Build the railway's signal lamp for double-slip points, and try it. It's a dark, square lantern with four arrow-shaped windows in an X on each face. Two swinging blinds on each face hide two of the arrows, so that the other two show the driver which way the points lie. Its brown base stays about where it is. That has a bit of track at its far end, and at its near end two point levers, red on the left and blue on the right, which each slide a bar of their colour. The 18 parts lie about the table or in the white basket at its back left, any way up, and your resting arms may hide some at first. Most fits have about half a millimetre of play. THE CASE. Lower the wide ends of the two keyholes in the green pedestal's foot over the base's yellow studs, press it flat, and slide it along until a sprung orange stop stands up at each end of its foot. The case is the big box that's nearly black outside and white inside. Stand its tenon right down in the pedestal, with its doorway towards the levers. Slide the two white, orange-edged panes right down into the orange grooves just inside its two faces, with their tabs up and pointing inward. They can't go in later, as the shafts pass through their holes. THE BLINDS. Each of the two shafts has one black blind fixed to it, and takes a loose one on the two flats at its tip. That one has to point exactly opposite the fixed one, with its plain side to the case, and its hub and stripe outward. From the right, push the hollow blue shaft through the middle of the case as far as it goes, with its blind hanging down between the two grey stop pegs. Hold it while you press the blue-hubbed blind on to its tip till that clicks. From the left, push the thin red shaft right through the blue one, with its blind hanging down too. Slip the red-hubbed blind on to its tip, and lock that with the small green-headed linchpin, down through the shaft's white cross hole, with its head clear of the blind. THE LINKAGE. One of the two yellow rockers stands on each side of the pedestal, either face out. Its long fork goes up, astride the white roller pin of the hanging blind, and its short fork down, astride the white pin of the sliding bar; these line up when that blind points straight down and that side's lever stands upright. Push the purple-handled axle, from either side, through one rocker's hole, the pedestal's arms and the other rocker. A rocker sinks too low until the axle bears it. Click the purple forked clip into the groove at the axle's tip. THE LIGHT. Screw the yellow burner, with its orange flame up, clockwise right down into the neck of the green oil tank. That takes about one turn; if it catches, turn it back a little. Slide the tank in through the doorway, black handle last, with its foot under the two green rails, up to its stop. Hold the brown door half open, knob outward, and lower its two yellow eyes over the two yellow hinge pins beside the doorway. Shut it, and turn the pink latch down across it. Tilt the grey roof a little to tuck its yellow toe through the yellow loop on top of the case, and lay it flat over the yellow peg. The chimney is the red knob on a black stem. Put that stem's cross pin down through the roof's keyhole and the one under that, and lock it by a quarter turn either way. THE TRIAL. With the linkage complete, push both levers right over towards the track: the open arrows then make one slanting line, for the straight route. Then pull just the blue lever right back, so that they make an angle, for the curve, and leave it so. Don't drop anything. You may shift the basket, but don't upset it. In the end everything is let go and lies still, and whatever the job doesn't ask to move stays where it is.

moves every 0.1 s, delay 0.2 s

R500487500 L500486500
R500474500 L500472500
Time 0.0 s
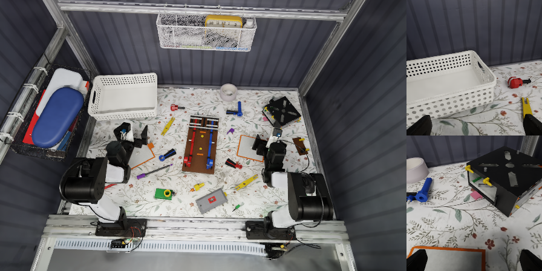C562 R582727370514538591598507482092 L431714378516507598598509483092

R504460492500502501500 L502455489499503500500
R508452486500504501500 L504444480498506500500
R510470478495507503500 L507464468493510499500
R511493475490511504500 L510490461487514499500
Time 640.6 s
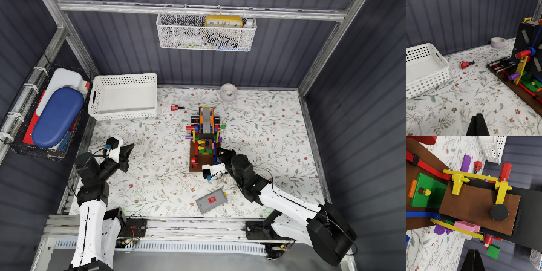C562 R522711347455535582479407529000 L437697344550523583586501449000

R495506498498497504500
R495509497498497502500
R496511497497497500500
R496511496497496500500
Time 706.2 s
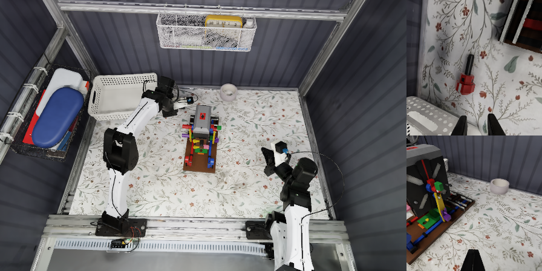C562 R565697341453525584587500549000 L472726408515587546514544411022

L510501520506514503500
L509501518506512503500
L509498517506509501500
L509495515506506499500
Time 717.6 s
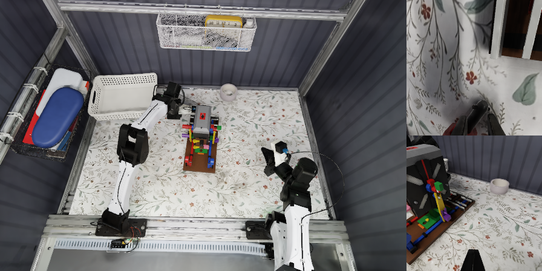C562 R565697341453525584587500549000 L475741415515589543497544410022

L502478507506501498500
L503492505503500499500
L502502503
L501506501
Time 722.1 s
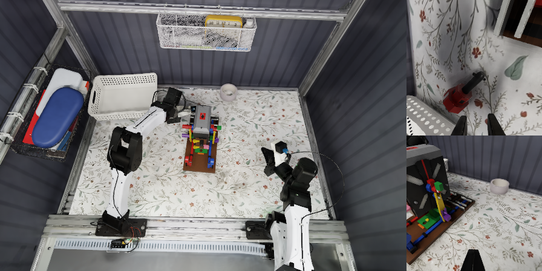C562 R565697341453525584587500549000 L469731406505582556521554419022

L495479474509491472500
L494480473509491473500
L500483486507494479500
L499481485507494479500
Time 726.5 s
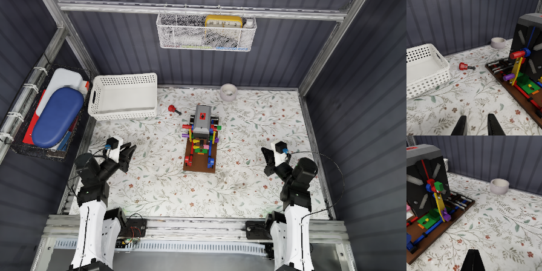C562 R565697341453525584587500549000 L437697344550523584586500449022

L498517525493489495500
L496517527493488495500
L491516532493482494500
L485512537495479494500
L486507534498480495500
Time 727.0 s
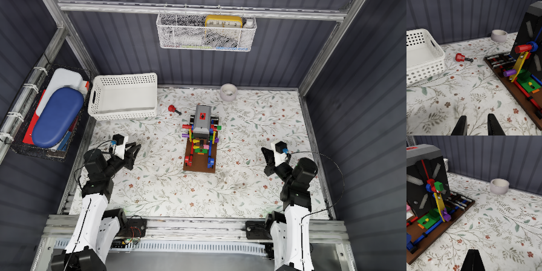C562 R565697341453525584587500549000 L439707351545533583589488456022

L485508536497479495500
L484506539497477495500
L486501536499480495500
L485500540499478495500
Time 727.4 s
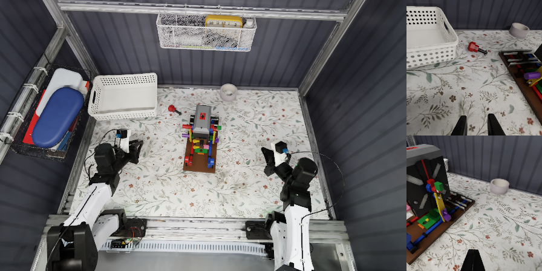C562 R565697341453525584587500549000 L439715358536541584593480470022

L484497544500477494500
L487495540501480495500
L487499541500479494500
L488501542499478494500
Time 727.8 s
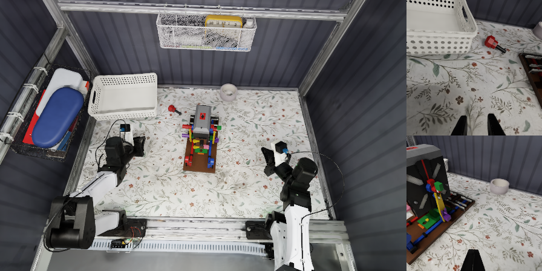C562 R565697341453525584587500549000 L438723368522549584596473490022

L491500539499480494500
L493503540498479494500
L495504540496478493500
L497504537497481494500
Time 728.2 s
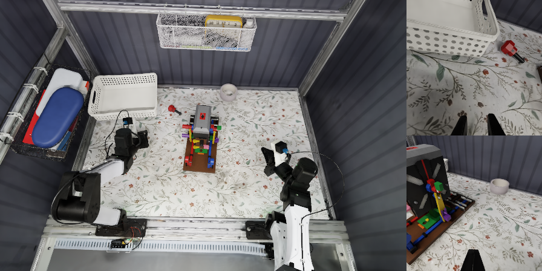C562 R565697341453525584587500549000 L438728379512553584594468506022

L502507535494480494500
L505510533492478494500
L506509529492480495500
L511508526491479494500
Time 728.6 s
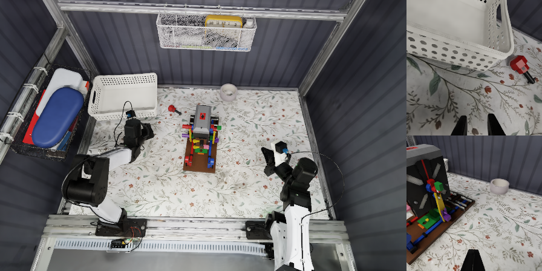C562 R565697341453525584587500549000 L441730389505558582591463521022

L514509522489478494500
L514507519490480495500
L519505515488480495500
L520505510486478495500
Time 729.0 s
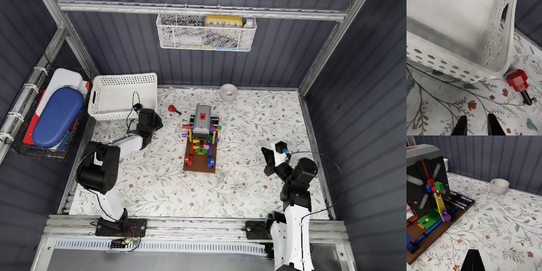C562 R565697341453525584587500549000 L450731399498564577584459536022

L517504508488480497500
L521504504487479497500
L521506501485478497500
L516505501486480498500
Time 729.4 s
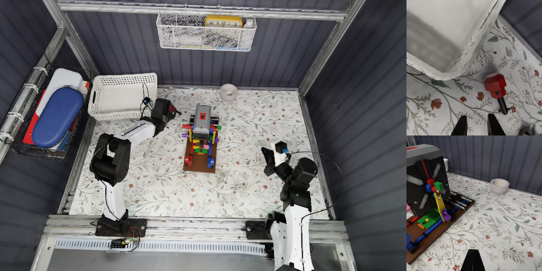C562 R565697341453525584587500549000 L462730404492572569572457554022

L515505499487481499500
L509508494486482500500
L507508496487483501500
L506509494488486502500
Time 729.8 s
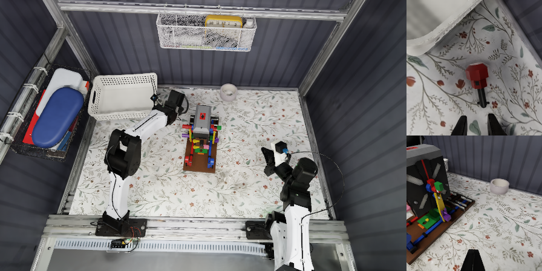C562 R565697341453525584587500549000 L470728408489578561562458566022

L501509491490488503500
L497510492492491504500
L494511494494493505500
L494511498496495505500
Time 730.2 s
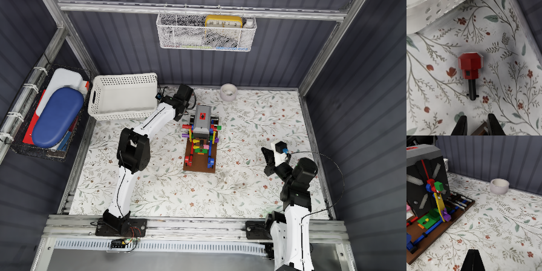C562 R565697341453525584587500549000 L475729408486583554554461574022

L495511501497496505500
L497510502497496505500
L498509504498496505500
L497507501498497505500
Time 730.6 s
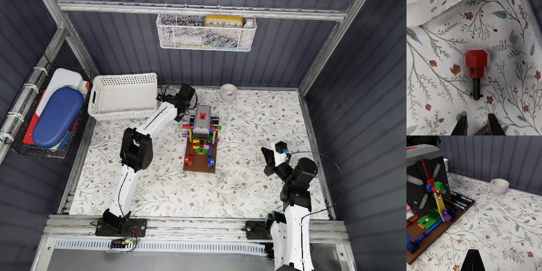C562 R565697341453525584587500549000 L476731410485585551552463577022

L495506497498497506500
L494504496498498506500
L494503497499498505500
L494503498499498505500
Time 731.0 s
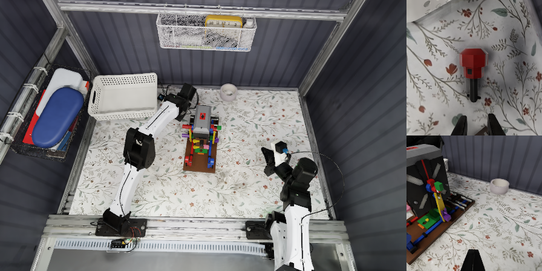C562 R565697341453525584587500549000 L476732410484585550551464578022

L494503498499498505500
L495503498499498505500
L496502499499498504500
L497501499
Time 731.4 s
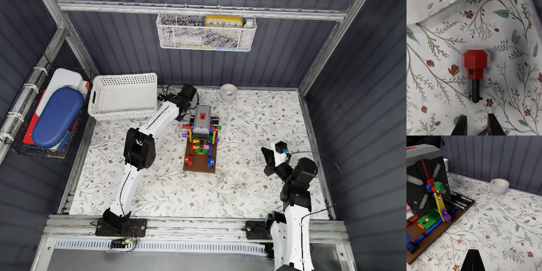C562 R565697341453525584587500549000 L475733410482585550552465578022

L498500500
hold
hold
hold
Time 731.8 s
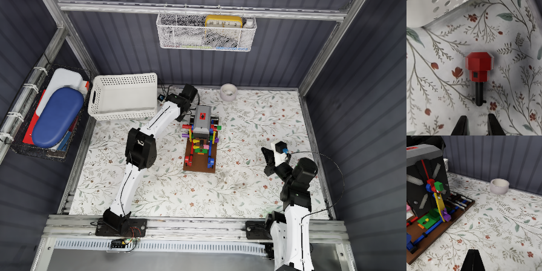C562 R565697341453525584587500549000 L475733409479585549552467579022

hold
L497505506
L494511512
L493517515
L493519515500500499500
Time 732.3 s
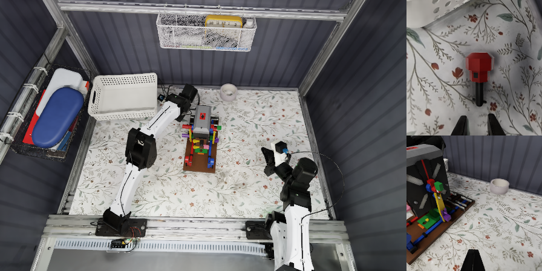C562 R565697341453525584587500549000 L475735410479585549551467579022

L492515514
L493509513
L496505512
L498503509
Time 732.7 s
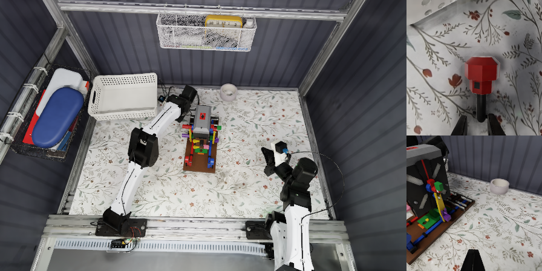C562 R565697341453525584587500549000 L473740413478585548551468580022

L498505508
L497507508
L497507508
L497508509
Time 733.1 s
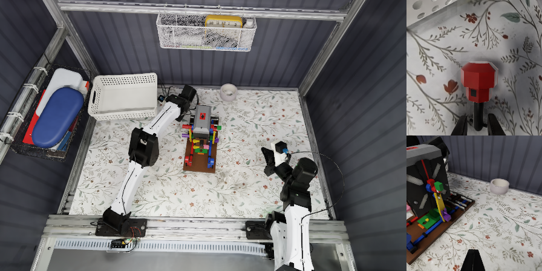C562 R565697341453525584587500549000 L473741414478584549551468580022

L497508509
L498506508
L499504506
L500501506500502497500
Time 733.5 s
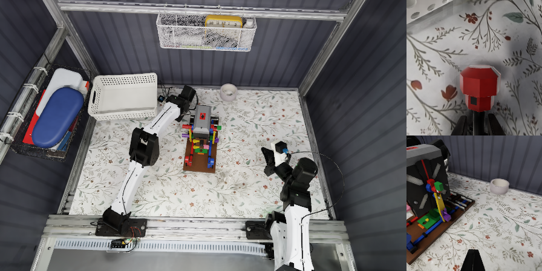C562 R565697341453525584587500549000 L472743415477584548551468580022

L500500505501502497500
L500501505
L499502503
L498501502
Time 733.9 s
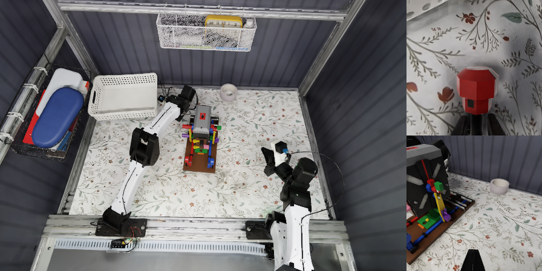C562 R565697341453525584587500549000 L473743416478584549551467579022

hold
hold
L501497500
L501496500
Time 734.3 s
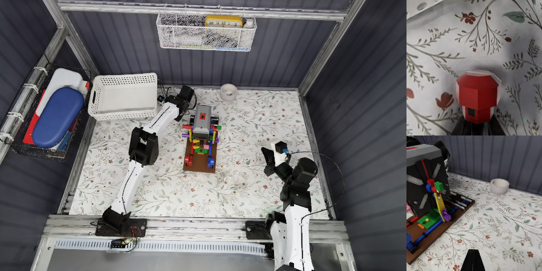C562 R565697341453525584587500549000 L472745417480585549551467579022

L501497499
L501497499
L501497499
L501497499
L501497499
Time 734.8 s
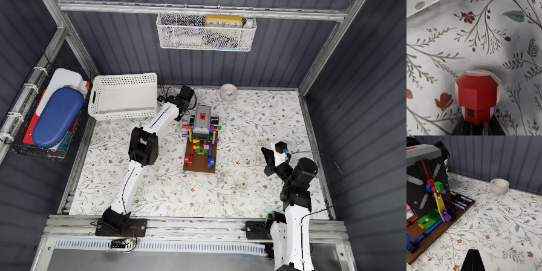C562 R565697341453525584587500549000 L472745417480585549551466579022

L501497499
L501497499
L501497499
L500497499
L500497500
L500497500
L500497500
L500497500
L500497500
L500497501
L500497501
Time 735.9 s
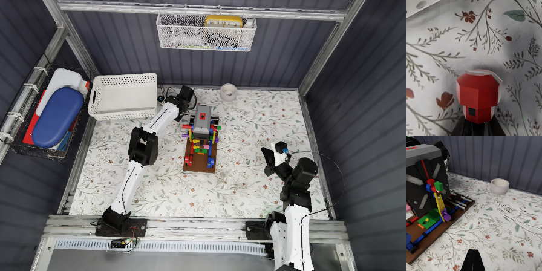C562 R565697341453525584587500549000 L472745417480585549551467579022

L500497502
L500498502
L500498502
L501499503501499500492
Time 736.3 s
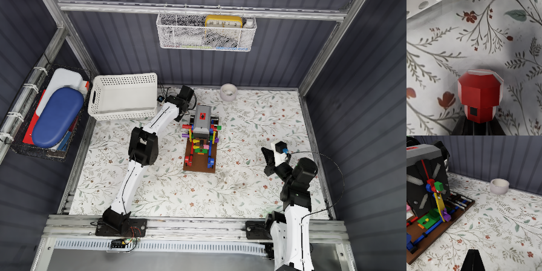C562 R565697341453525584587500549000 L472744416480585548551467579022

L501499503501500500492
L500500502501499500495
L499508499
L499509499
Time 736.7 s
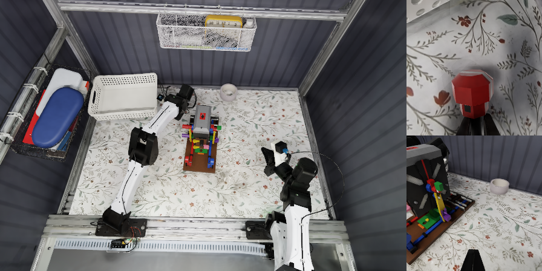C562 R565697341453525584587500549000 L472742417481584550551465579014

L498508499
L498508499
L499508499
L499508499
L499508499
L498508499
L499508499498500501493
L499507499498500501493
L499505499
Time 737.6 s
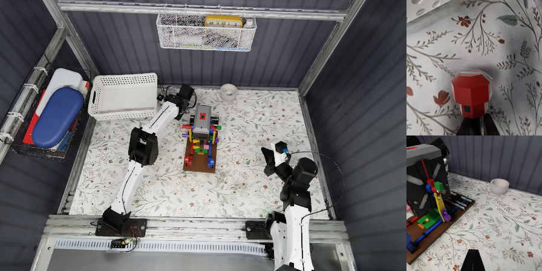C562 R565697341453525584587500549000 L472742417480585550550465579011

L500505498
L500504498
L500504498
L499504498
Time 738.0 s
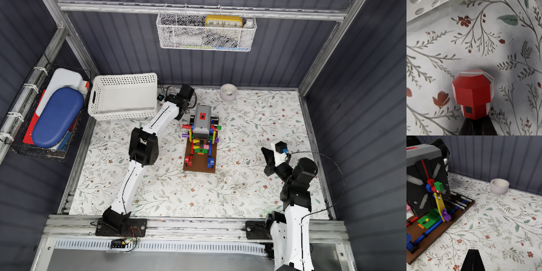C562 R565697341453525584587500549000 L472742418480584550550465579011

L500504498
L500504498
L500504498
L499504498
L500504498
L500504498
R488489502499492501518 L502490495
R475477503497485501518 L505476491
R465466504497478501533 L506460486503506501490
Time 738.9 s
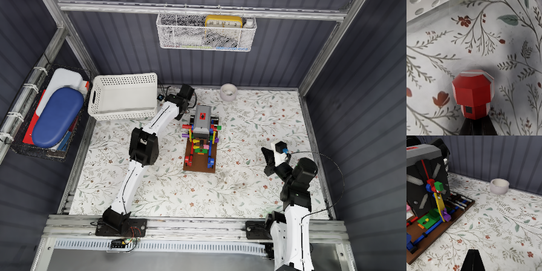C562 R564696342451525583586501551011 L472742417480585549551466579011

R460464503496475502519 L506446483508510501490
R460469501495474502528 L510434482514517501504
R460472499493474502518 L515422489520521499500
R472483496494481502510 L517425507523517496500
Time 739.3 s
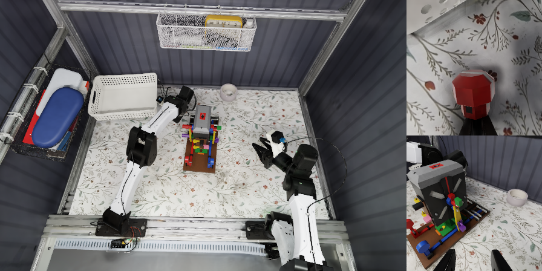C562 R554685345435526571574503567044 L470742408478587545557474578011

R483492493496488501500 L516430518522512494490
R481490493496486501500 L517429516524514494490
R471479497495480502500 L515429503524518496504
R463468500495475502500 L516420494526522496500
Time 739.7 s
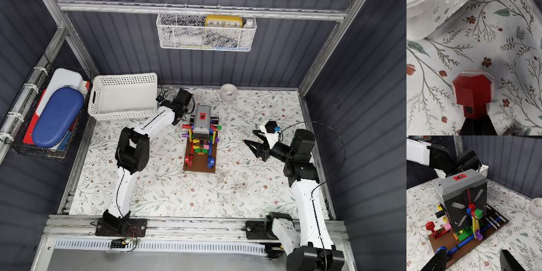C562 R548681345425529559564507577054 L472734407485582555567467567011

R473478496496481502500 L519417505526518494500
R484492491496488502500 L519422515524512493500
R482492490494486502500 L519425510525514494500
R472481494493480502500 L517429497524519496500
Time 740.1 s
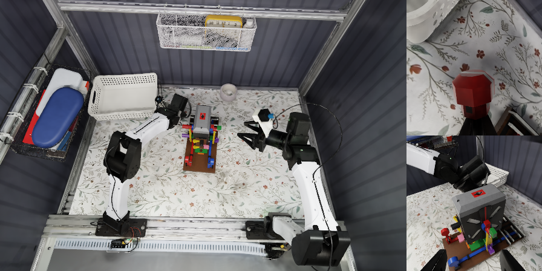C562 R540672348415529544548510587054 L473726402494576565577462551011

R463471498493475503500 L518421487527523496490
R473480495494481502500 L519418497526519494504
R486494489494488502500 L518423507524513493500
R484492488493486502500 L519426503525514493500
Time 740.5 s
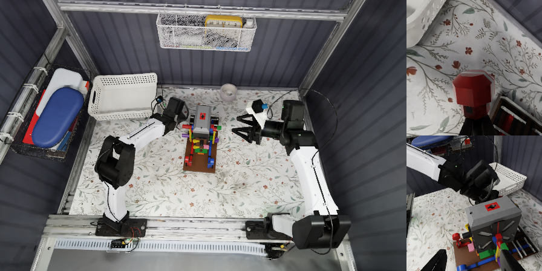C562 R531665350408529527531512594054 L475720396505570571584459535011

R473481492493481503500 L518429490525519495500
R463472496493476503500 L519423480527523495500
R473483492492481503500 L518420490527519494490
R487495488492488502500 L517425500524513493504
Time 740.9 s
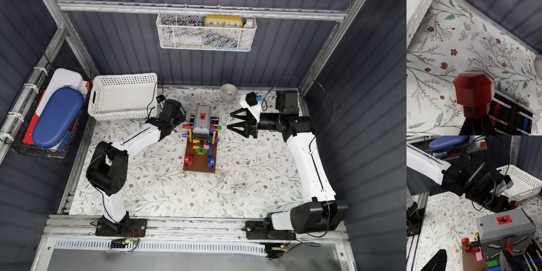C562 R523658352405529511516513598054 L476715391516565575588457519011

R485493486490487502500 L518428496525515494500
R476490490493489502500 L518431484525519495500
R467490493494491503500 L519424474528524495500
R477500490493495502500 L518422483527519494500
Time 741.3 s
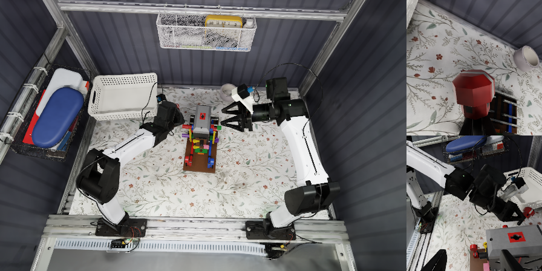C562 R517654351404529501505516599054 L478710387525559577590456504011

R488501495494498501500 L516427494525513493500
R497501498495500501500 L517430490525515493500
R499501498496500501500 L518432479526520494500
R499501498496500501500 L519425469529524495500
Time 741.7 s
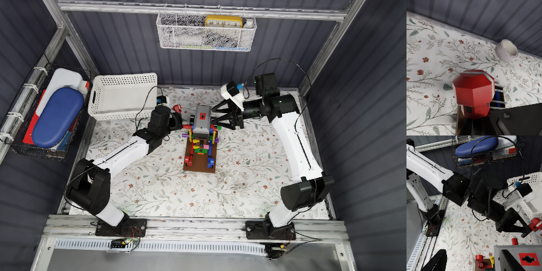C562 R513654350404528497502518598054 L481704384535551579589455490011

R500501497496499500500 L517423478528520494500
R500500496 L515429488525514493500
R500499496 L516432484524516493500
R500499498 L518433475526520494500
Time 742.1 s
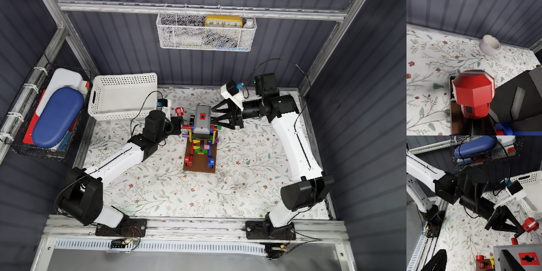C562 R513655350404528497503521598054 L483698377548543577585457471011

R500498498 L520427465529524495500
R499498499 L517427473528520494500
L519425471529521494500
L521428468529523494500
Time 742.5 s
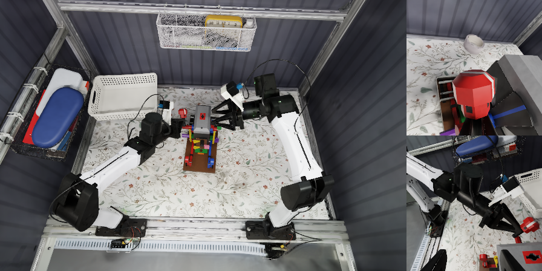C562 R513654349404528496502523597054 L487692371561536571579461453011

L517436471526519494500
R499501502 L519433467527521494500
R499502502 L520431465529522494500
R499502501 L516436469526518494500
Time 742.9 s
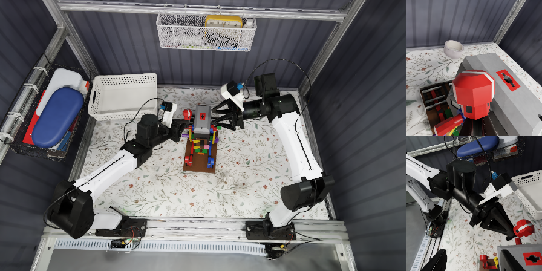C562 R513654349404527496502522598054 L491688366570530564571465439011

R500502501 L511441475523514493500
L510442474523514493500
L511441472524516493500
L512439469525517493500
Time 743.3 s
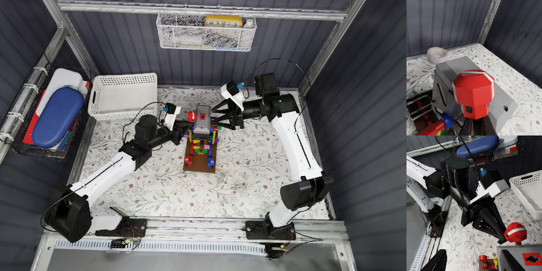C562 R513654349404527496502522598054 L495683360579525556561471427011

L511440471524515493500
L510440472524514492500
L510441473523513492500
L509441473522513492500
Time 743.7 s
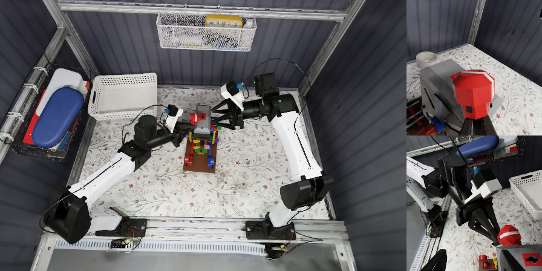C562 R513654349404528496502522598054 L497681357583523550555475420011

L506441476522511492500
L504441477522510492500
L504440477521510491500
L504440477521510491500
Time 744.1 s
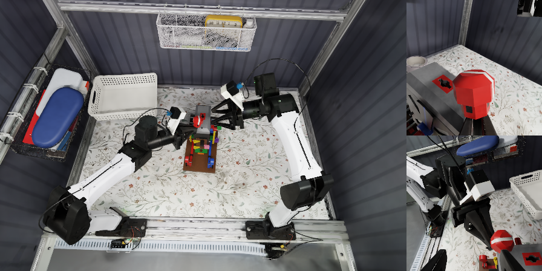C562 R513654349404528496502522598054 L499680353587521544548478415011

L503441480520509491500
L502442482520507491500
L500442484519506491500
L500443485519505491500
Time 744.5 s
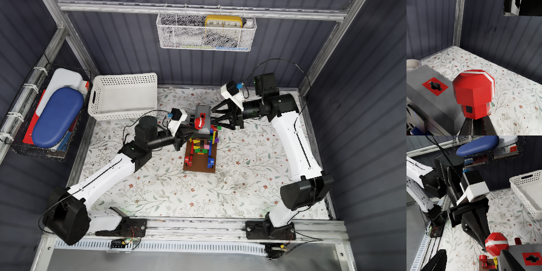C562 R513654349404528496502522598054 L500679351589520540544480412011

L500443485518505491500
L499443486518504491500
L499447487517504491500
L499461491513502493500
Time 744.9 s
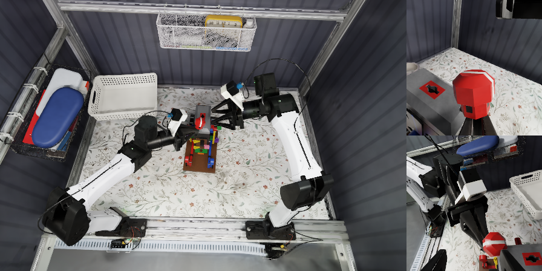C562 R513654349404528496502522598054 L501672349591514539541485410011

L499479496508501496500
L500495500
L500503502
L500504502
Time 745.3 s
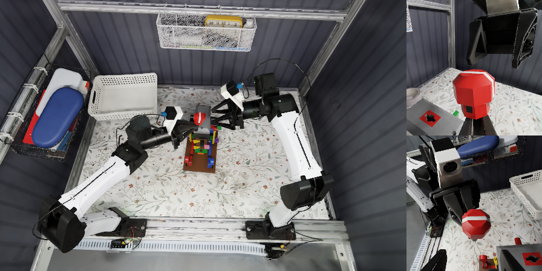C562 R513654349404528496502522598054 L500664347592505538539492408010

L500505502
L500505502
L500505502
L500505502
L500505502
L500505502
L500504501
L500504501
L500504501
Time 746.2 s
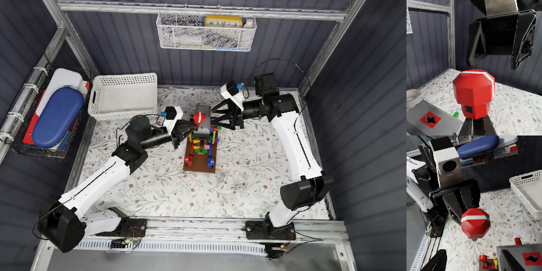C562 R513654349404528496502522598054 L501664348592505538539492408010

L500503501
L500503500
L500503500
L500502499
L500502499
R490501502499497497500 L500502499
R482501504498494494500 L500502499
R481502504498494494500
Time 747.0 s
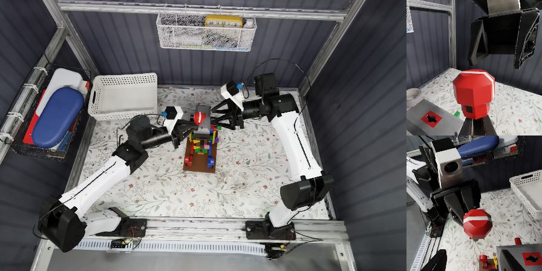C562 R512654350404528494500522598054 L501664348592505539539492408010

R484508499497496494500
R488511494497499495500
R488507495499500496500
R491505497500500497500
